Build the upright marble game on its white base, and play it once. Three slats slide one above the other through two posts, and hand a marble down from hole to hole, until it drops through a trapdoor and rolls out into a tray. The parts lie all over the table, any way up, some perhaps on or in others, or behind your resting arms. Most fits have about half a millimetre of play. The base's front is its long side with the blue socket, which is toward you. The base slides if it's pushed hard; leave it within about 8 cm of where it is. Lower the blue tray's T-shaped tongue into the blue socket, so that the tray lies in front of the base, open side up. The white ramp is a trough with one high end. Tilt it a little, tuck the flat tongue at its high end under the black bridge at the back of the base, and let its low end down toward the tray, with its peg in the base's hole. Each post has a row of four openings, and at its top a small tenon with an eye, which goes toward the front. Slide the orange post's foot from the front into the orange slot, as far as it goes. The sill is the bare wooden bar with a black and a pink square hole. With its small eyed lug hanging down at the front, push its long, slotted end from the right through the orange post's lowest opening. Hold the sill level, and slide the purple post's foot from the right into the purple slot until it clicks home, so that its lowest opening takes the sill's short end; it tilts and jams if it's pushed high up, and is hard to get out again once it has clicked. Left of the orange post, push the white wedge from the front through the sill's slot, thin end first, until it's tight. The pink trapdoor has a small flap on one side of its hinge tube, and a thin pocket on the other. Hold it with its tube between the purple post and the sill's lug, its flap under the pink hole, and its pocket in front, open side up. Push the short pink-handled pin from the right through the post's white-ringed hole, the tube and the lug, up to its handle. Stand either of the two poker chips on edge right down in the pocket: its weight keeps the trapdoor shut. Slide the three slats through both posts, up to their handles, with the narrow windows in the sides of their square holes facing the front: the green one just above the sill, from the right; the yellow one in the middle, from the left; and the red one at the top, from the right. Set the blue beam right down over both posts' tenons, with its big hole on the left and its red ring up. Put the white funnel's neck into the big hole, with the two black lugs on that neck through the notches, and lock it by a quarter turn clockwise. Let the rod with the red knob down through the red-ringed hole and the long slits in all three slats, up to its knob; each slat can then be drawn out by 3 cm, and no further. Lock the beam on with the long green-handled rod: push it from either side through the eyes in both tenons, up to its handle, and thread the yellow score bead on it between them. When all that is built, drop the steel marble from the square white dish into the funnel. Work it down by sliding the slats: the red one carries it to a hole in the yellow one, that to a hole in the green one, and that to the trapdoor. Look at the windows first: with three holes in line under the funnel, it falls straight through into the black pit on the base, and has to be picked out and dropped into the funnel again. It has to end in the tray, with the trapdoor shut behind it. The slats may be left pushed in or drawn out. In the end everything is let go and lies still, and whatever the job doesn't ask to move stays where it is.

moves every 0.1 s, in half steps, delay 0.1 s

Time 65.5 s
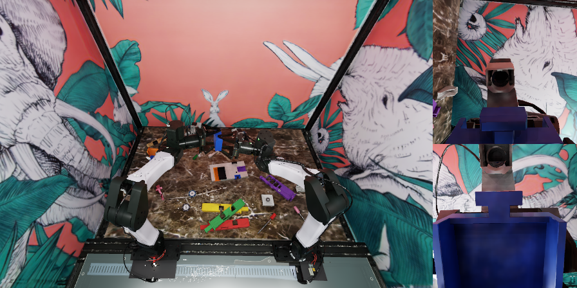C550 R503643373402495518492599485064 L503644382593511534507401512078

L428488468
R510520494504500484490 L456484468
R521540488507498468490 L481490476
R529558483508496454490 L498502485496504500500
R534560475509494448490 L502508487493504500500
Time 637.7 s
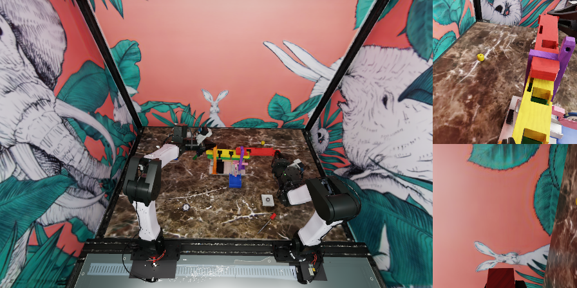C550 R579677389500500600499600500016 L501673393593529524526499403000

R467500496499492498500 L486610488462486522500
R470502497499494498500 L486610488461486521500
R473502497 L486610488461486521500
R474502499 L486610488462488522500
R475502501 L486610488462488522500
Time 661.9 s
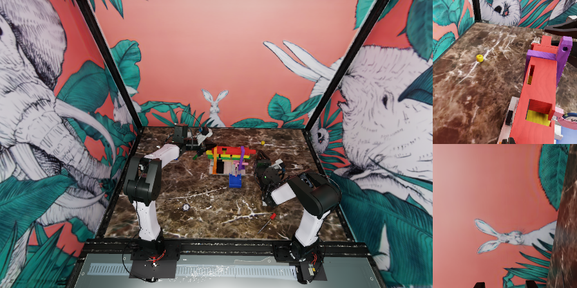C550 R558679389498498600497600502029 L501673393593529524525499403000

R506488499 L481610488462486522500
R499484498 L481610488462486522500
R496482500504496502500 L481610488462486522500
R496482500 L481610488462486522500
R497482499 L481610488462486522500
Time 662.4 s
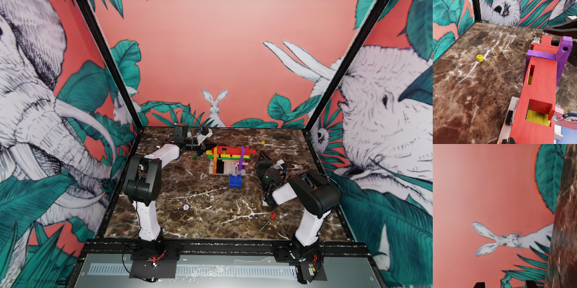C550 R559680389499499600497600501029 L501673393593529524525499403000

R497482499 L481610488461486521500
R497482499 L481610488461486521500
R497482499 L481610488462486522500
R497482499 L481610488462486522500
R497486499 L481610488462486522500
R497494499 L481610488462486522500
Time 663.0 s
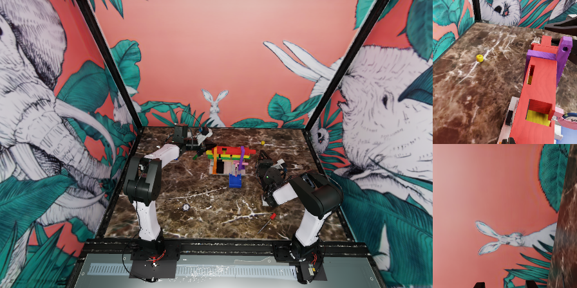C550 R559678389498497600496600503029 L501673393593529524525499403000

L481610488462486522500
L481610488462486522500
L481610488462486522500
R498502501499500498471 L481610488462486522500
R498502501500500500471 L481610488462486522500
R498502501499500498489 L481610488462486522500
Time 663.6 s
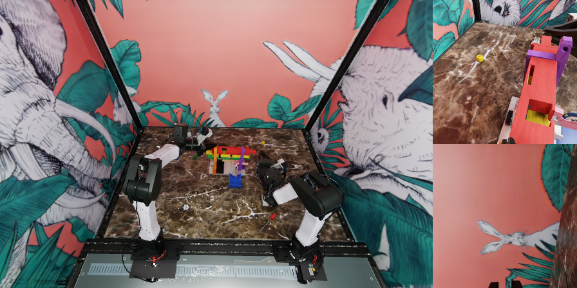C550 R559677389498497600496600503005 L501673393593529524525499403000

L481610488461486521500
L481610488461486521500
L481610488462486522500
L481610488462486522500
L481610488462486522500
L481610488462486522500
L481610488462486522500
L481610488462486522500
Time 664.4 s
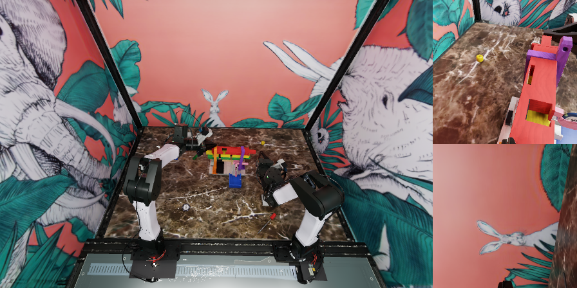C550 R559677389498497600496600503000 L501673393593529524525499403000

L481610488462486522500
L481610488462486522500
L481610488462486522500
R494498501 L481610488462486522500
R489498502 L481610488461486521500
R488498503 L481610488461486521500
R481498504 L481610488462486522500
R479502503 L481610488462486522500
R480504502 L481610488462486522500
R481508504 L481610488462486522500
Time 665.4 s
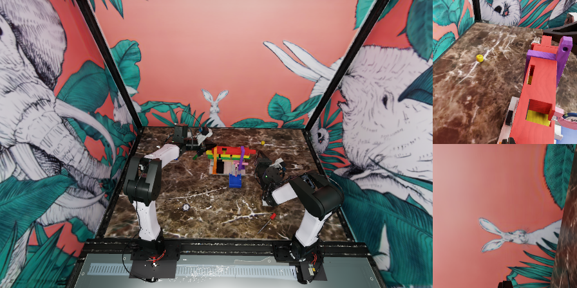C550 R557676389497496600496600504000 L501673393593529524525499403000

R481514504 L481610488462486522500
R481514504 L481610488462486522500
R481516504 L481610488462486522500
R479516503 L481610488462486522500
R479516503 L481610488462486522500
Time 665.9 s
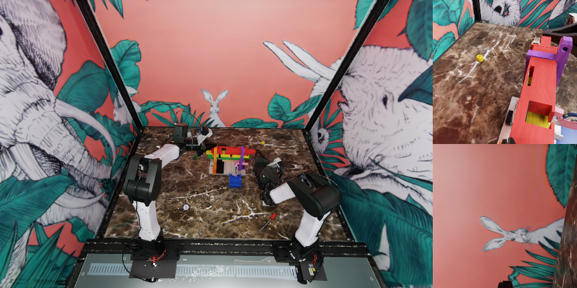C550 R555676389498495600495600505000 L501673393593529524525499403000

R476516503 L481610488462486522500
R474516504 L481610488462486522500
R476516503 L481610488462486522500
R474516504 L481610488461486521500
R476516503 L481610488461486521500
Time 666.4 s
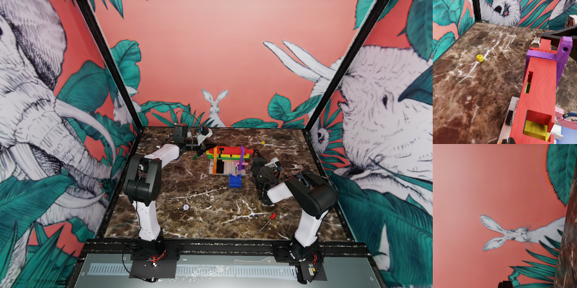C550 R552675390499495600495600505000 L501673393593529524525499403000

R476516503 L481610488462486522500
R480518502 L481610488462486522500
R485516502 L481610488462486522500
R489516502 L481610488462486522500
R489516502 L481610488462486522500
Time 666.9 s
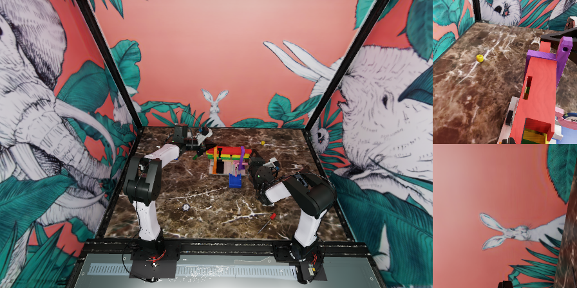C550 R550676390499495600495600505000 L501673393593529524525499403000

R489516502 L481610488462486522500
R489516502 L481610488462486522500
R489516502 L481610488462486522500
R489516502 L481610488462486522500
R488516500 L481610488462486522500
R490516499 L481610488461486521500
R490516499495498499500 L483610487461486521500
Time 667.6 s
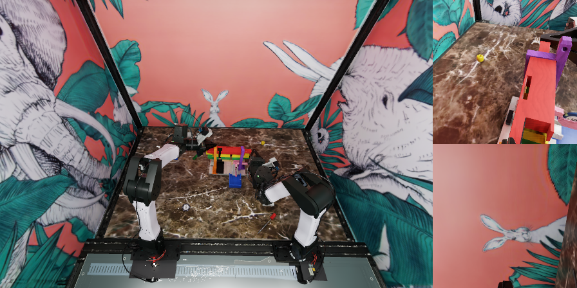C550 R550675390500495600495600505000 L501673393593529524525499403000

R490516499494498497500 L483610487462486522500
R490516499494496497500 L483610487462486522500
R490516499494496497500 L481610488462486522500
R490516499494496497500 L483610487462486522500
R490516499494496497500 L483610487462486522500
R490516499494496497500 L483610487462486522500
R490516499494496497500 L483610487462486522500
R490516499494496497500 L481610488462486522500
R490516499494494497500 L483610487462486522500
R490516499494494497500 L483610487462486522500
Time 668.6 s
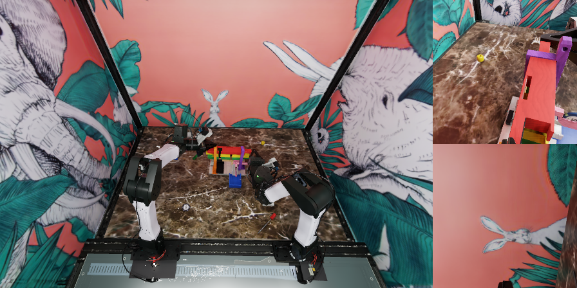C550 R550676390502495600495600505000 L501673393593529524525499403000

R490516499494494497500 L483610487462486522500
R490516499494494497500 L483610487462486522500
R490516499495494499500 L483610487462486522500
R490516499495494499500 L483610487462486522500
R502514499495494499500 L485592490467488519500
R515516498495494499500 L488574491474492515500
R515516482495494499500 L490564492478492513500
R515516466495496499500 L491556493480494509500
R515516454 L492546495482494508500
R519502449 L495540496486494508500
R519474466509504507500 L496532498488496507500
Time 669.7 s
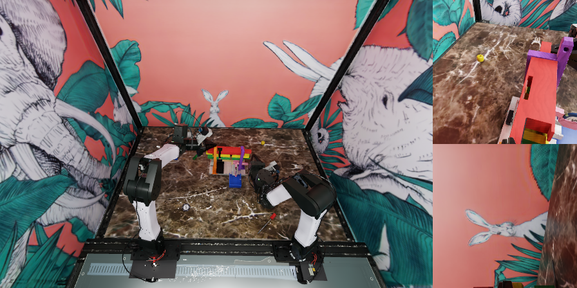C550 R550682386496502600500600498000 L501673393593529524525499403000

R521462481512506509500 L497524499491496505500
R522460494513508511500 L497514499495498503500
R520464495513508511500 L500506500498498501500
R522464494513508511500 L500476500
R520464495513508511500 L500446500
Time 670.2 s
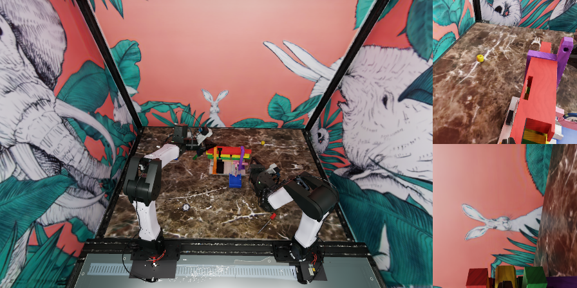C550 R549683383495503600500600497000 L501673393593529524525499403000

R523464496513508511500 L498426501
R522464494513508511500 L470440497498488504500
R520464495513508511500 L440464489495478508500
R520464495513508511500 L420488482493470509500
R520464495513508511500 L404502487493464511500
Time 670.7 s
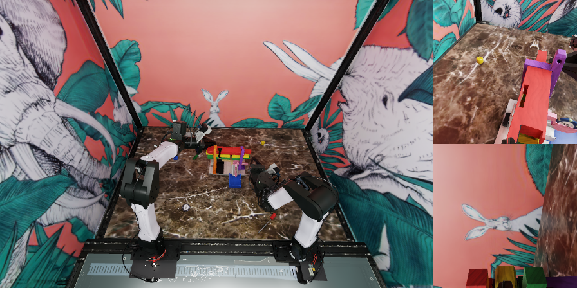C550 R549683383495503600500600497000 L498668392592530526528495404000

R520464495513508511500 L402510488493462511500
R522464494512508509500 L409508491494464513500
R521466497512508509500 L407506492495464512540
R518470499511508507500 L404506491495462512540
R514478501509506507500 L407510487494462513540
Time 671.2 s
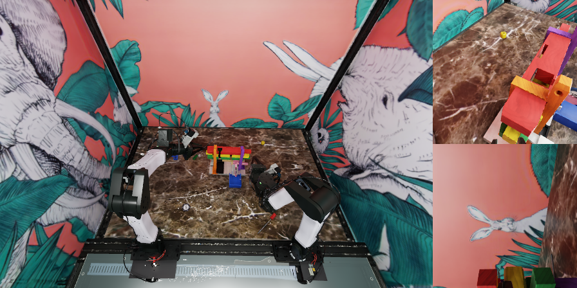C550 R550680382495501600499600499000 L481672389583538541547490412026

R513482499508506505500 L405512488494462513540
R513484499506506506500 L406510490494462513539
R513484499506506506500 L411512490494464513520
R512486500505504504500 L408516489492462514500
R512484500505504504500 L407518487492462514500
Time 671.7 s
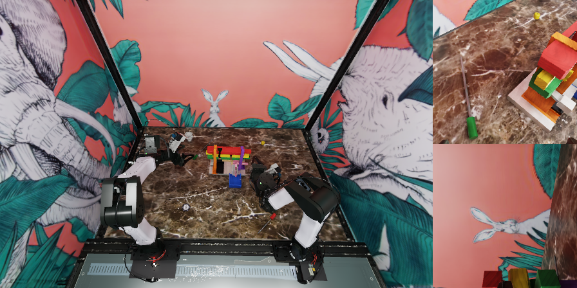C550 R551680382496500600498600500000 L465677386571545555565489425085

R512486500505504504500 L414516488492464514500
R512486500505504504500 L411516490492462514500
R512486500505504504500 L409518491492460514500
R512486500505504504500 L421514491493464511500
R512486500505504504500 L417518493491460512500
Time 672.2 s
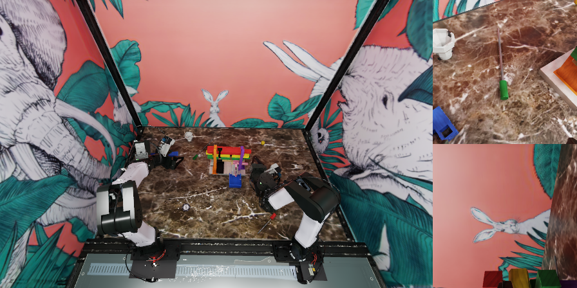C550 R551680382496500600498600500000 L450683384555553564580488441085

R509486499505504504500 L413518498492458514500
R506490499505504504500 L425510498495464515500
R504494500 L419512501495460515500
R504498500 L414514504496456516500
R504500500 L404520506494448517500
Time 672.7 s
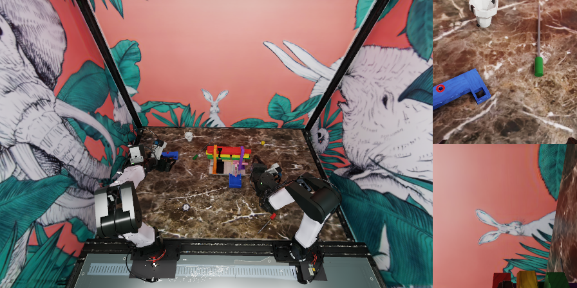C550 R551678382498497600497600502000 L438689383539561569591488459085

L400524508494444517500
L424512510496458514500
L427514510496460514500
L429518509495460512500
L428520508494460513500
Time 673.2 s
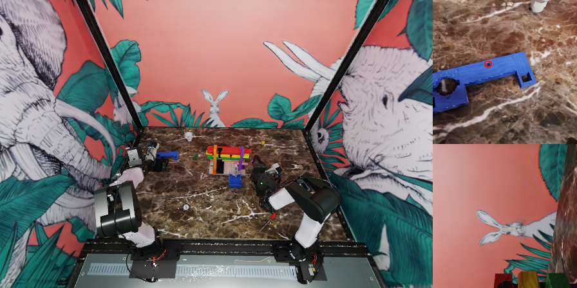C550 R552678382498497600496600503000 L427694384519566573598492482085

L440514505495468512500
L445510502497472511500
L448506503499474510500
L451506503499476510500
L454508501498478508500
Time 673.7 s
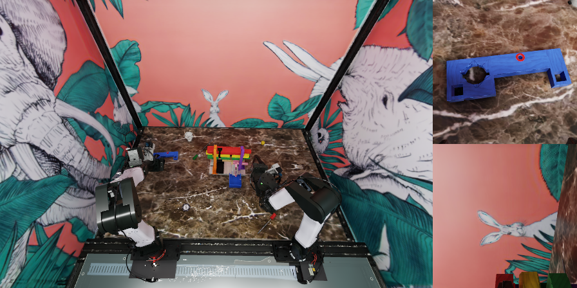C550 R552677382498497600496600503000 L420698385506569572600495497085

L457506502498478508500
L457504502498478508500
L455502503499480510500
L458500504501482509500
L464494505502484508500
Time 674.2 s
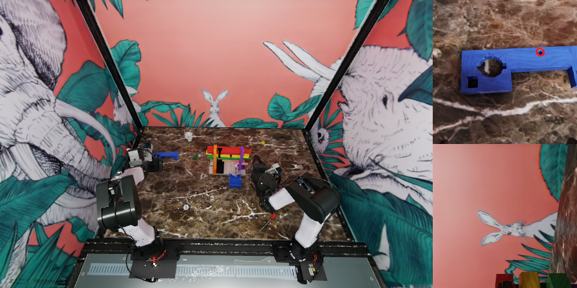C550 R552677382498497600496600503000 L417701384499572570600496505085

L468490505502488508500
L473488505502490508500
L474488504502490508500
L475488505502492508500
L477488504502492508500
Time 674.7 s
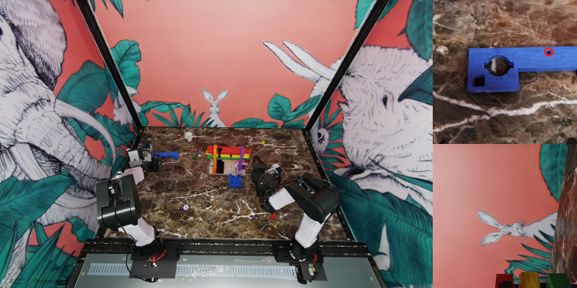C550 R552677382498497600496600503000 L416701384497572570600497507085

L477488504504492507500
L477488504504492507500
L477488504504492507500
L479488503501492506500
L479490503501492506500
L480490502501494506500
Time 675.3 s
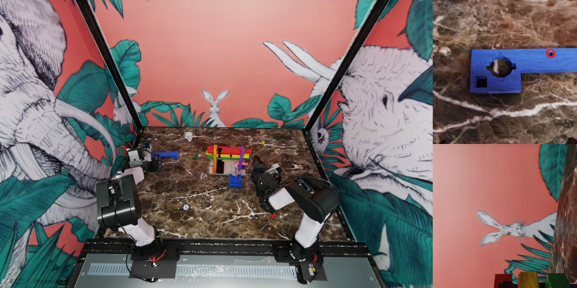C550 R552678382498497600496600503000 L415701385496571570600498508085

L481490504503494505500
L483490503503494505500
L483490503502494503500
L483490503502496503500
L483490503502496503500
L485490502502496503500
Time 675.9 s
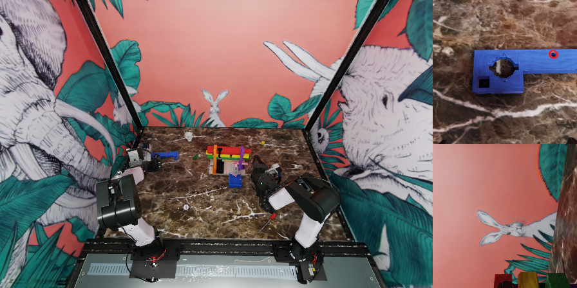C550 R552678382498497600496600503000 L414701385495571570600498509085

L488490503
L488490503
L488490503
L488490503
L488490503
L488490503
L489490504
L490490503
L493490504
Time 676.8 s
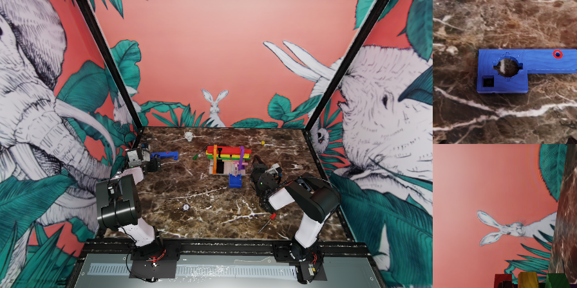C550 R552678382498497600496600503000 L413701384494571570599498510085

L494490506
L494490506
L493512527
L491532547
L491530545
L491530545
L496518549506500503500
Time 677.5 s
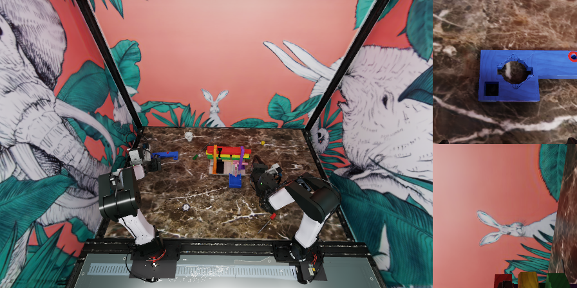C550 R552678382498497600496600503000 L412707388494573568599498511085

L496518556508500505500
L498514540506500503500
L500512532
L499506531
L499508533
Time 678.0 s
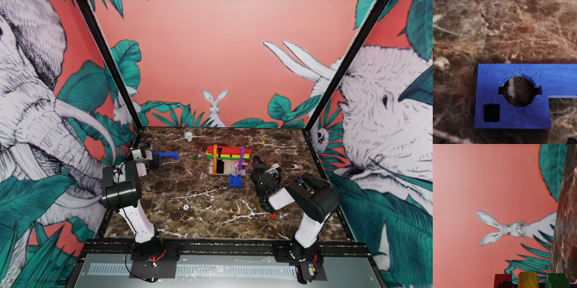C550 R552678382498497600496600503000 L410712394493572569599499511085

L501506525
L503506521
L503504521
L504508523
L504510523
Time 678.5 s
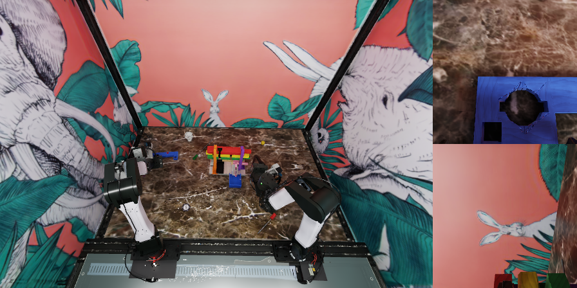C550 R552678382498497600496600503000 L410714398493571570599499511085

L503512521
L504506519
L504500514
L504498511
L505498509
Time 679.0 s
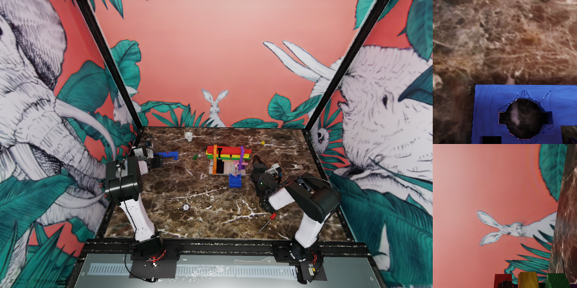C550 R552678382498497600496600503000 L410716400492571570599499511085

L505498509
L505500509
L505500509
L505500509
L505500509
L505500509
L504500507
L503500505
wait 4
L500500500500500500462
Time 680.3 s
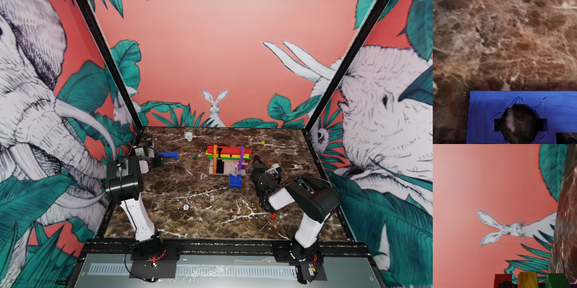C550 R552678382498497600496600503000 L410716401493570571599499511085

L500500500500500500462
L500500500500500500480
L500500500500500500487
L500500500500500500487
L500500500500500500487
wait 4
R493490492497496490500 L500470500
R486478485493492481500 L500440500
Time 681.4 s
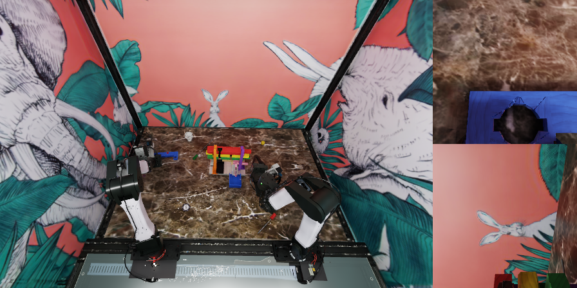C550 R552678382498498600496600502000 L410716401493571570599499511061

R481466476492488475500 L500412500
R481464479494488478500 L501408497
R478478483491484473500 L522402494
R480492486486480469500 L542414485499502498490
R479486487488478468500 L561420478
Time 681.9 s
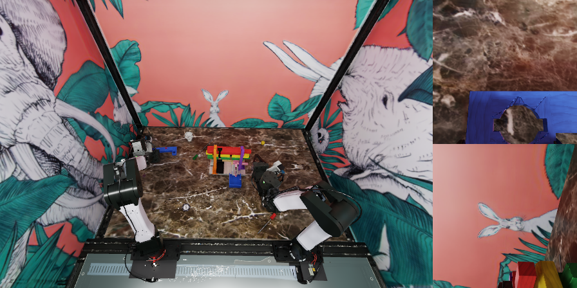C550 R550672379494501600506600500000 L411704402492570571599500511061

R483482491492480475500 L546432480
R485482495492480475500 L542428480
R487482498491478473500 L541426478497498499490
R488468500494474474500 L551416477
R487464501498478480500 L542422480
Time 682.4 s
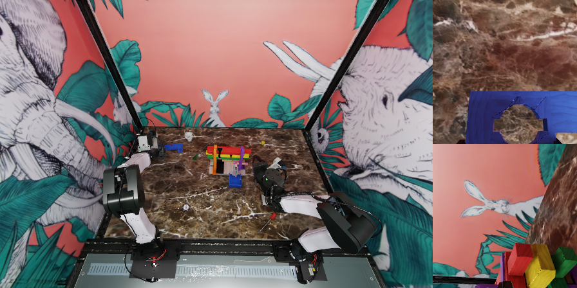C550 R548671377482510598522597494000 L422694400494572569600500509061

R484464500497476479500 L541422478
R483468498496474477500 L540426474497496499490
R486462499496472474500 L548422472495496499490
R487460498500478479500 L541428476
R487462498500476479500 L539428472
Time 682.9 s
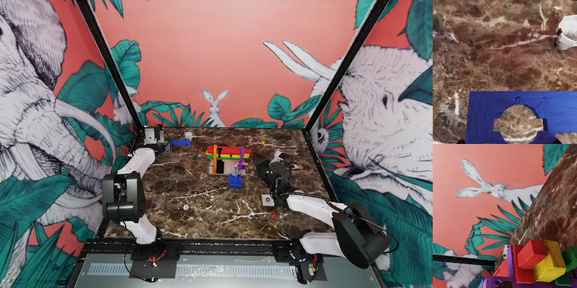C550 R547667377471516594534594494000 L433682399496572569600499507061

R486466496497474479500 L542434468497496499490
R490458499498472478500 L552428467
R489456497502476483500 L544434472
R488458495501474481500 L543434470500498500490
R489460493500474479500 L546440468
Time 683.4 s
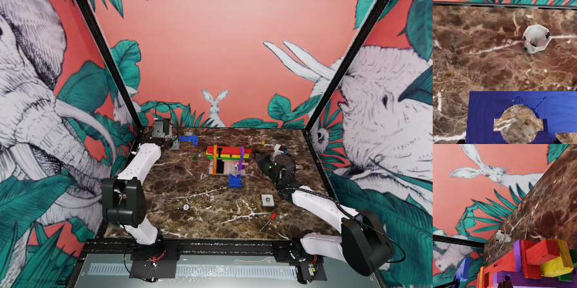C550 R546663378461524589545589496000 L445672397498573568600499505061

R492454495498472478500 L557436467
R491452493502476483500 L547444470500498500490
R490454492502474483500 L545450469
R491458489501472481500 L546456468500496500490
R493454492500470479500 L558454468
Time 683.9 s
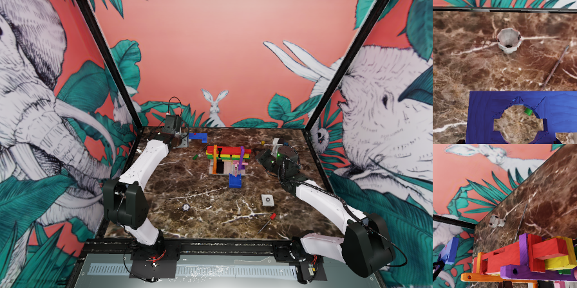C550 R545660378453533582555583499000 L457664395499574568600499503061

R494458494502476483500 L549460473
R491464493501474481500 L546472475500496500490
R492474491497472479500 L549484476
R494468494496470477500 L561490478497496502490
R494468494499476482500 L552494481
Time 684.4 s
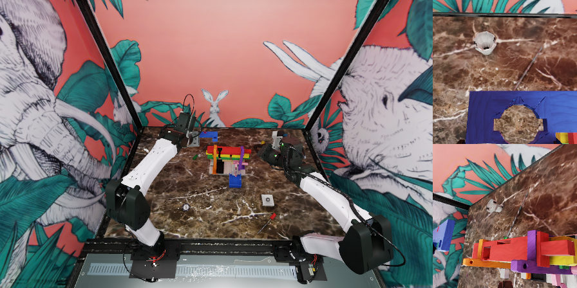C550 R545655378446540574564577505000 L472657391501572569600497501061

R494468490499474482500 L547498482498496504490
R493474488496472481500 L547500482498496504490
R495468491495470480500 L560498483500496504490
R497468490498476485500 L551498484
R497474488499478487500 L534500487500496504490
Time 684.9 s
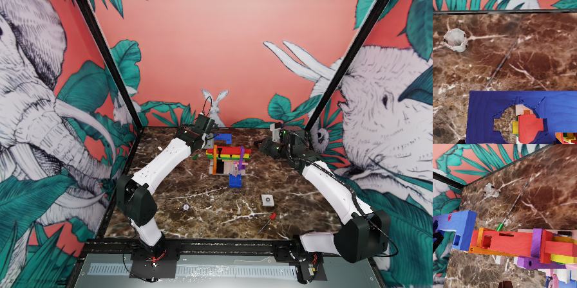C550 R544649379441549564571569514000 L490658388505573568600497496061

R498480485498480489500 L520498491500494504490
R498476489498480489500 L523496491500494504490
R498472492500480488500 L529496490500496504490
R498470492501480490500 L534498487
R498470489501480490500 L530498487
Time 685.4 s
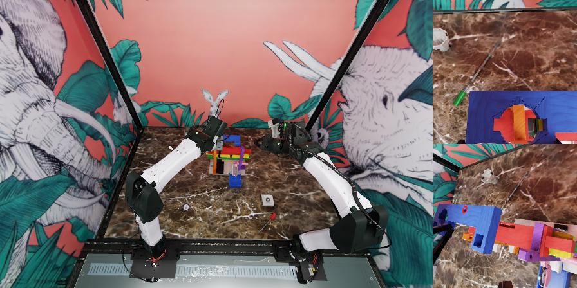C550 R544648378439555557574564518000 L498658387505572569600498495061

R498472489499480491500 L518506492500496504490
R499472491499478491500 L507514491500496504490
R499472491499478491500 L499520494500496504490
R500474488499478491500 L500526496500494504490
R499474487499478491500 L504530495500496504490
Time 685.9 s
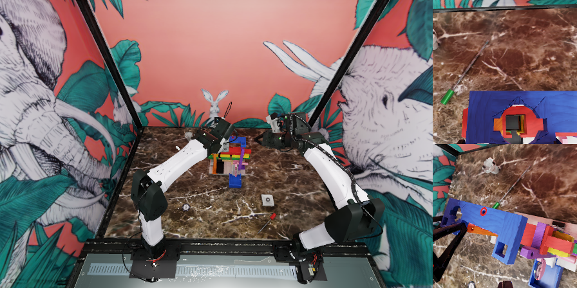C550 R544645379437560550576560525000 L503659386505572569600498495061

R498474485499480494500 L507530496
R499478487500484496500 L501524497
R501478486499482498500 L495516499500496504490
R505474488498478501500 L491510501500496504490
R504468491499476503500 L488508500500496504490
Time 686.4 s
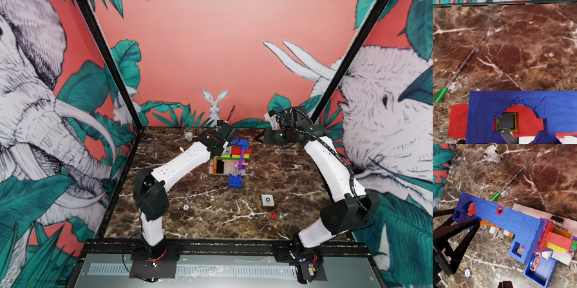C550 R545643378436564543576556531000 L506662385505573569600498495061

R503468489499474503500 L488508500500496504490
R500470484498472504500 L488506500500496504490
R498476480498478504500 L487506498500496504490
R497482479498484504500 L487506498500496504490
R496488477498488504500 L487508498500496504490
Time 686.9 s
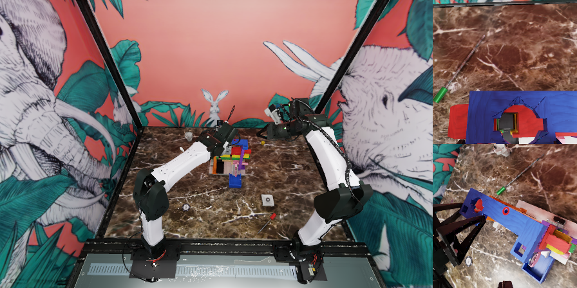C550 R546639380432564535573557539000 L506662385505573569600497495061

R497484483500492504500 L487508498500496504490
R496482489503494505500 L487508498500496504490
R498482492503496505500 L487508498500496504490
R498482492503496505500 L487508498501496506490
R498482492503496505500 L489506497
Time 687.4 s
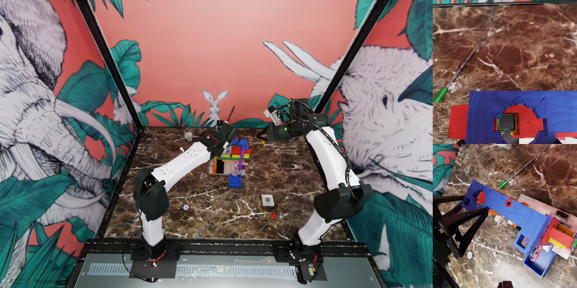C550 R546640378431565532572557540000 L506663385505572569600498496061

R498482492503496505500 L492502498
R498482492503496505500 L492502498
R498482492503496505500 L492502498
R498482492503496505500 L492502498
R499484494 L492502498
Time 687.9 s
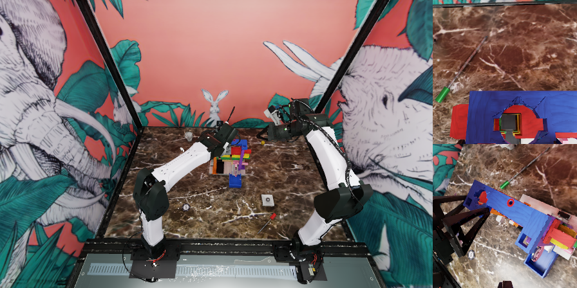C550 R546639378430564532571558540000 L505663385504572569600499496061

R499488494 L492502498
R500490496 L494502497
R500490496 L495500499
R500490496 L497498499
R500492496 L497496499
